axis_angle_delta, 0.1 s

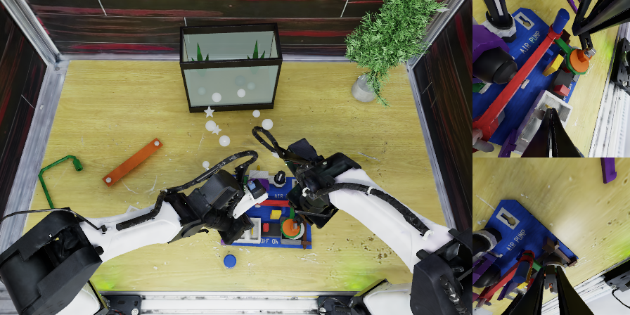R 218 -180 72, -1 -2 -100, -72 -70 2, 19. L 193 -44 48, 1 -64 -77, -82 -45 36, 0. Camera 4 -5 857, 42 -1 -91, 0 -100 1

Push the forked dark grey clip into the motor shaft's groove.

right position: -1.0 0.2 -0.5; rotation: 0.35 0.62 -0.70 2.0; gripper: 0.0
left position: -1.2 1.8 -2.0; rotation: 0.83 0.55 0.09 5.8
